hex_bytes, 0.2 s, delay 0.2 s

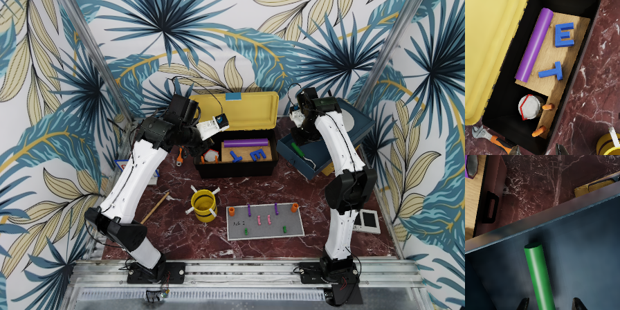R 244 759 568, 0 97 22, 95 -7 31, 29. L -91 639 490, 41 78 47, 40 31 -87, 23. Camera 974, -2 83 56, 100 2 0

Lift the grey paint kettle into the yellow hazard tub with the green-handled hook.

7F47FD7F37F5800805B37800800800800800800BEC
